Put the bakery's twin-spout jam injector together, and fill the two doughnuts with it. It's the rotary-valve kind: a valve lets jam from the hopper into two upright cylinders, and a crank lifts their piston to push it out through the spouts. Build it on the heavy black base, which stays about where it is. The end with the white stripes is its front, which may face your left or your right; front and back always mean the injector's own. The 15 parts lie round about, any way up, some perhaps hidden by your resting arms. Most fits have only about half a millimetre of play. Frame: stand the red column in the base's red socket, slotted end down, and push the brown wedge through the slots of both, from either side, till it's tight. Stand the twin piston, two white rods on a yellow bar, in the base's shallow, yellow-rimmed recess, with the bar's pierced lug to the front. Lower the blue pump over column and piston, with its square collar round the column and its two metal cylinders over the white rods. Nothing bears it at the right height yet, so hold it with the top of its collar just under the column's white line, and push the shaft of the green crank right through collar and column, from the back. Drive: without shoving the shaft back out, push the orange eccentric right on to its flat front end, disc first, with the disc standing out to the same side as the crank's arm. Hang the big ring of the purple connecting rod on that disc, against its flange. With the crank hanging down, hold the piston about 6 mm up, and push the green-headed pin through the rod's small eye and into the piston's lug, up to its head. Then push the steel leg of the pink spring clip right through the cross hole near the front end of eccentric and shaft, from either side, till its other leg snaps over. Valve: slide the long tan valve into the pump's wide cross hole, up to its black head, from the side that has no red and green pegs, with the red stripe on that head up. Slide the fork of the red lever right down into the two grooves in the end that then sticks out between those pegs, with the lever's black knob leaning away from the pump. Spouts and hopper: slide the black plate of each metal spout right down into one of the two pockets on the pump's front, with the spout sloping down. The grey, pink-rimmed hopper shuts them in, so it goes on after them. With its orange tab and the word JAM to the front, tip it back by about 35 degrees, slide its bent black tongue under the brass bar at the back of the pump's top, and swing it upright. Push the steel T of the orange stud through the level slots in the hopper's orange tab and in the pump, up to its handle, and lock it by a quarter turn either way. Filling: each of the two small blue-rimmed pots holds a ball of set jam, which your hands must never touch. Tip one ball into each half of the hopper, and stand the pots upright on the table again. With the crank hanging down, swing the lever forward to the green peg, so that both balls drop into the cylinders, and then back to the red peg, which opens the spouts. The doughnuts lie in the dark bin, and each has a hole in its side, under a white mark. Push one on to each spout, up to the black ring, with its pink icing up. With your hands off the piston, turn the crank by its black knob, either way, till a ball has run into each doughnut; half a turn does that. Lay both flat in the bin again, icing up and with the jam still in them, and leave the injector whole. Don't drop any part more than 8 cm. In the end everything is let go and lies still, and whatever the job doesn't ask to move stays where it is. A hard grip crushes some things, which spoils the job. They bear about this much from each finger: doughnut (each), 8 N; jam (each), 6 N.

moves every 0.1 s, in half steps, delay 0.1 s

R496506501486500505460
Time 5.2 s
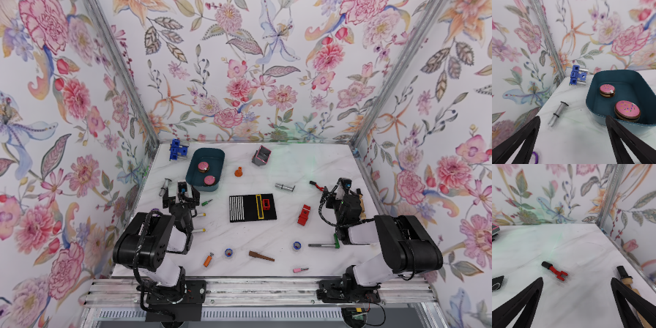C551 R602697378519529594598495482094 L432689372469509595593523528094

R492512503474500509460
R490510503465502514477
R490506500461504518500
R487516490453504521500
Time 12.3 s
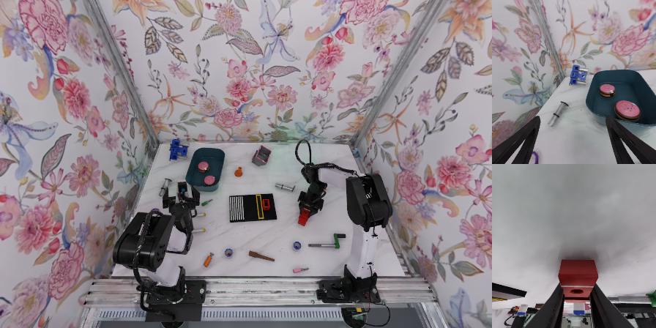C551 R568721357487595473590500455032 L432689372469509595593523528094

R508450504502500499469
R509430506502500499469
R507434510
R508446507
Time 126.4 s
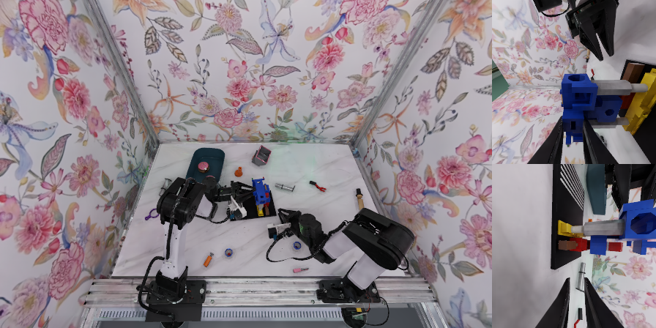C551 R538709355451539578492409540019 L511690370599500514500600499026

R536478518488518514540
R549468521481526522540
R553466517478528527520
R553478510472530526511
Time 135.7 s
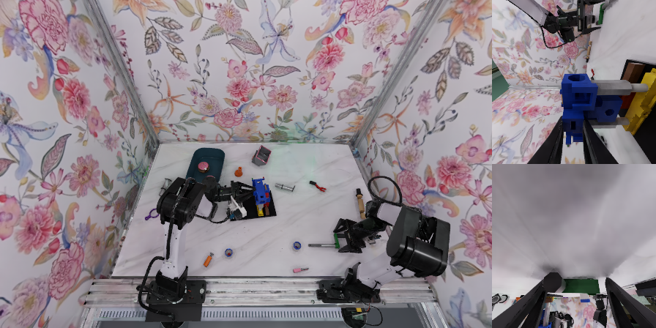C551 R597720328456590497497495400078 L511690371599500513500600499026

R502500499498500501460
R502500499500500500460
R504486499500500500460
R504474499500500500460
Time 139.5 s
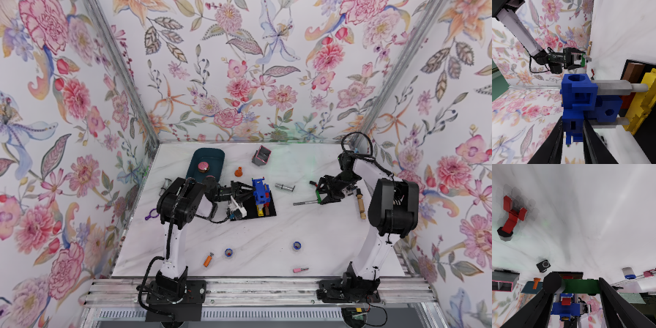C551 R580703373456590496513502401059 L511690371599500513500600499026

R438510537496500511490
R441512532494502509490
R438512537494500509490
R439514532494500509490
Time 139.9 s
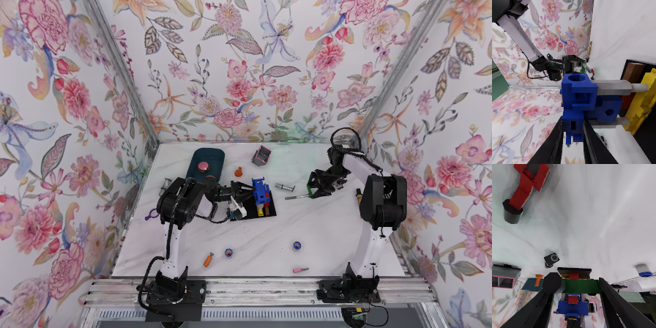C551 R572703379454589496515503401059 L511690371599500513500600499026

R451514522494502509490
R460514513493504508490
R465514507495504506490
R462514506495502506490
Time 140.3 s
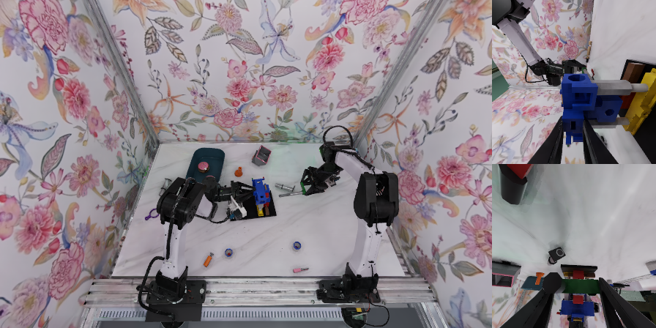C551 R567703381454588495515502401059 L511690371599500513500600499026

R464514505495502506490
R465514507498502507490
R466514508498504507490
R466516508498504507490
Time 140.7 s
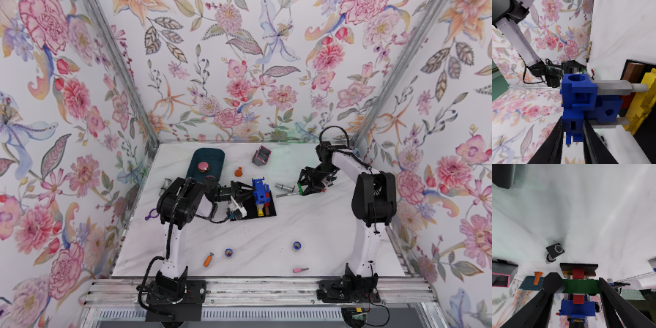C551 R564703380454588494516501401059 L511690371599500513500600499026

R470516510498502507490
R477516510498502507490
R481516512499502506490
R483516511499502506490
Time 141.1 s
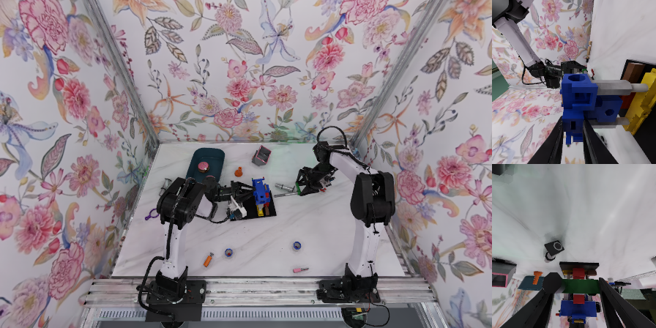C551 R562703380453588493516501401059 L511690371599500513500600499026

R483514511499502506490
R483514511499502506490
R484514509499502506490
R490508507
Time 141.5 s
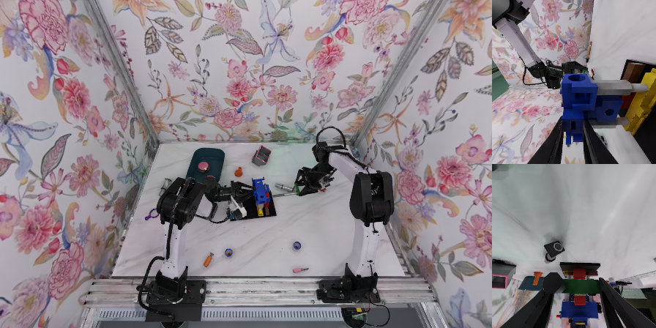C551 R561705381452588493515500401059 L511690371599500513500600499026

R496502505
hold
hold
hold
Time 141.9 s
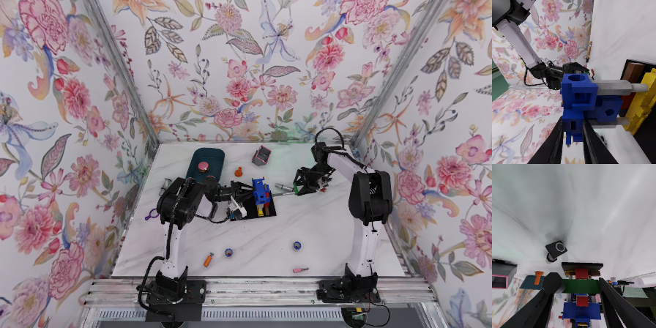C551 R560705382451587494515501401059 L511690371599500513500600499026

hold
R498500497
R495502496
R489502496
R486502495
R490502493
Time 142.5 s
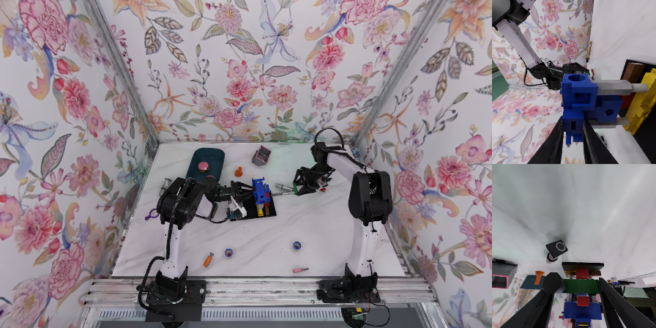C551 R559705382451587494514501401059 L511690371599500513500600499026

R495502494
R498502494
R501502494
R500502493
R500502493
R501502494
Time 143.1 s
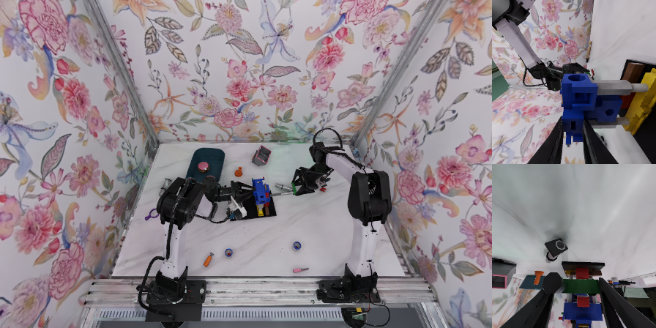C551 R558705381451587493514501401059 L511690371599500513500600499026

hold
hold
hold
R500496500
hold
R500496500
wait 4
R497498500
R494498499
R492498499
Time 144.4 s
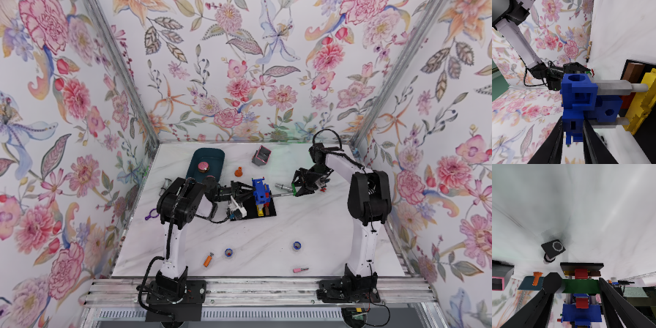C551 R558706381451587493515500401059 L511690371599500513500600499026

R493496500
R494494502
R494494502
R494494502
R494494502
R494494502
R494494502
R494494502
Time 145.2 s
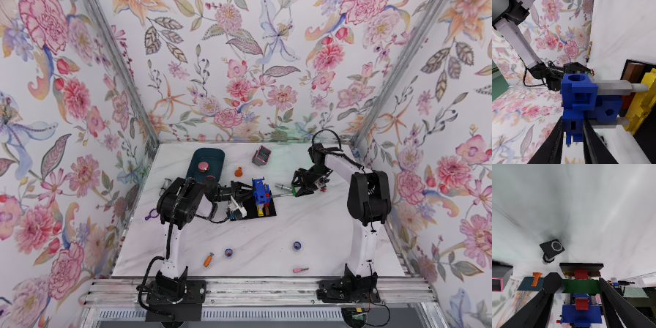C551 R558706381452587493515500401059 L511690371599500513500600499026

R494496502
R494496502
R494496502
R494498502
R496498501
R496498501
R496496501
R496498501
R496498501
R496498501
R501498502
R507498502498500501490
R512498503
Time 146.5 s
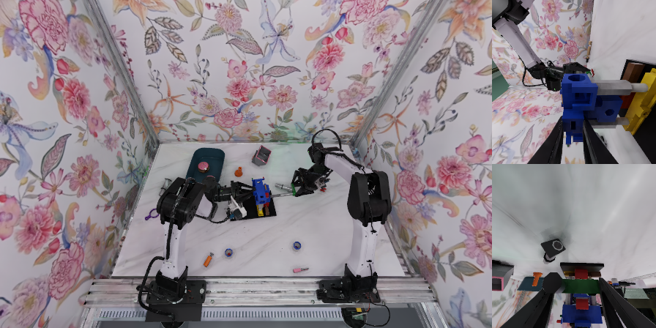C551 R557705381451587494514501401059 L511690371599500513500600499026

R518500501
R524502502
R524502502
R524502502
R524502502
R524502502
R518502501
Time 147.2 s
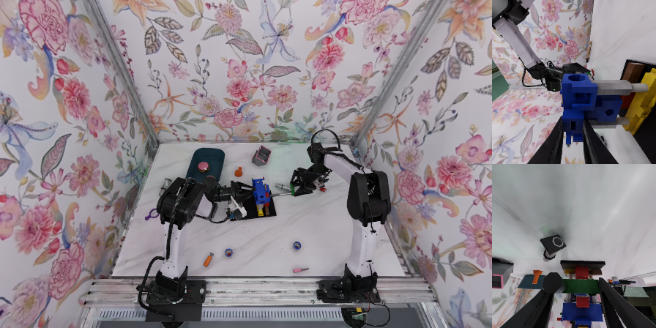C551 R556705381450586494515501401059 L511690370599500513500600500026

R517504499
R514506499 L500504500
R509508498 L500504500
R503512498
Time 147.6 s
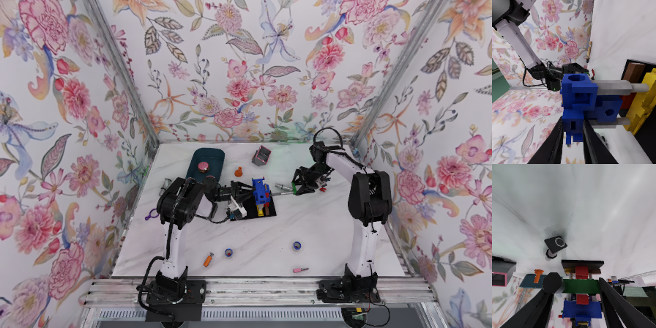C551 R558704382450587494514501401059 L511690370599500513500600500026

R499514496
R499514496
R500514497
R500512497
R503512498
R502508499
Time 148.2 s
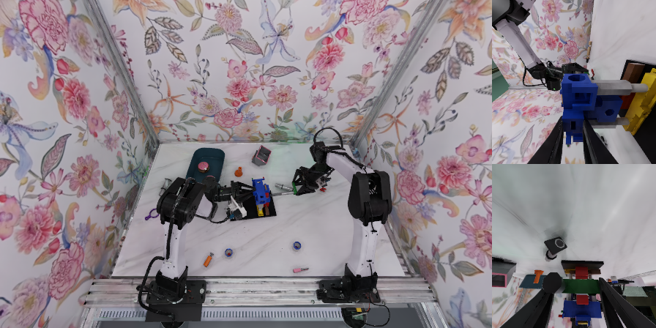C551 R558704381451587493515500401059 L511690370599500513500600499026

R502506499
R502504499
R504504499
R503504500
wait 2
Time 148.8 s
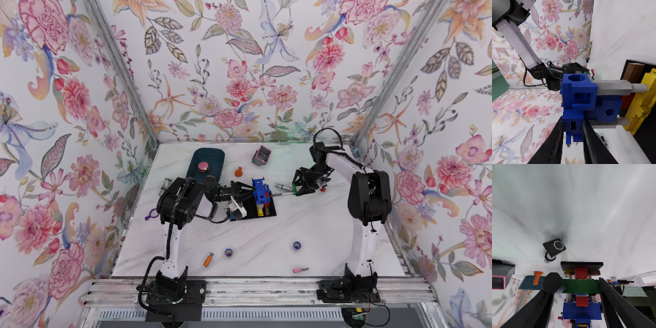C551 R559705381451587493515500401059 L511690370599500513500600499026

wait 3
R494500499
R489500496
R486500495
R482498496
R484494499
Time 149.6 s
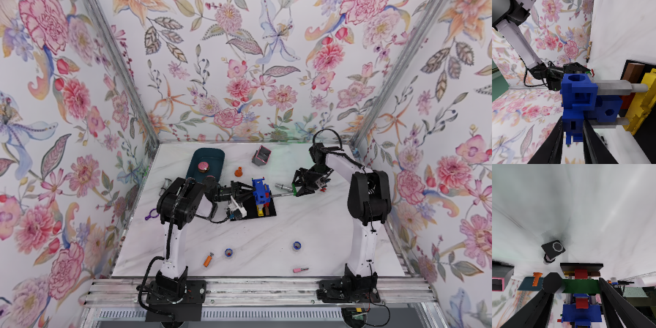C551 R558706381451587492515499401059 L511690370599500513500600499026

R490494500
R493494500
R493494500
R492492499
R492492499
R492492499
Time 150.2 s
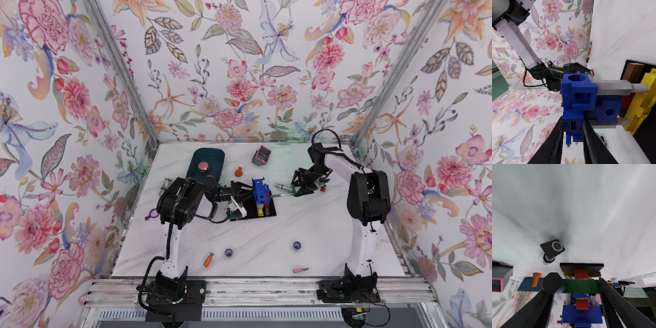C551 R558706381452587492514499401059 L511690370599500513500600499026

R492492499
R492492499
R493492500
R493492500
R493492500
R493492500
R498492501
R506492501
R512492503
R511492502
R510492503
R510492503
R510492503
R510492503
R510492503
R510492503
R508492501
